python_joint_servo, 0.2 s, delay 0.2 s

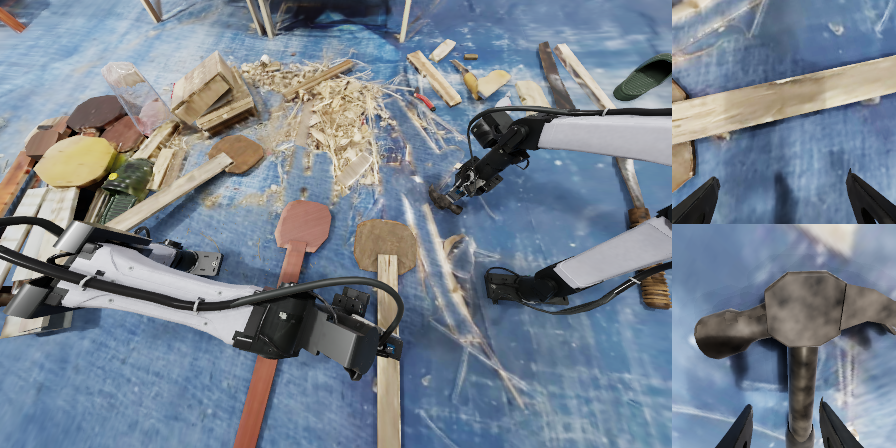R joints 24 106 68 -52 -1 -108, 294 -353 40, -1 3 -100, 74 68 2, 45. L joints -102 122 102 -39 0 0, -114 -35 120, -10 -51 -86, -98 21 -1, 90. Camera -48 6 611, 32 6 -94, 8 -100 -4
right.servo_j([0.425, 1.851, 1.191, -0.910, -0.022, -1.888])
right.gripper.move(0.045)
left.servo_j([-1.787, 2.132, 1.783, -0.685, 0.003, 0.002])
left.gripper.move(0.090)

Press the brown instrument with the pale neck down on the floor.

right.servo_j([0.416, 1.781, 1.360, -1.182, -0.005, -1.878])
right.gripper.move(0.091)
left.gripper.move(0.092)
